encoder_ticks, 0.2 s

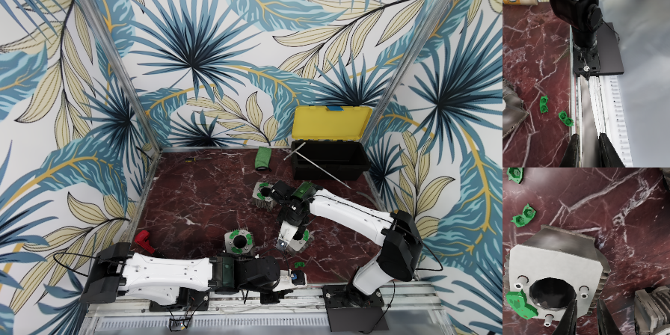R joints 47 94 75 -68 1 -105, 209 -85 124, 3 4 -100, 48 88 5, 19. L joints -87 70 43 -13 4 4, 9 -54 163, -4 -76 -64, -100 4 1, 17. Camera -102 69 880, 62 -2 -78, -2 -100 1
2579,3113,2898,1278,2060,857,19,1063,2839,2536,1899,2092,2090,17

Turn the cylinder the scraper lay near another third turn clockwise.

2580,3142,2897,1279,2063,859,20,1063,2839,2536,1899,2092,2090,0
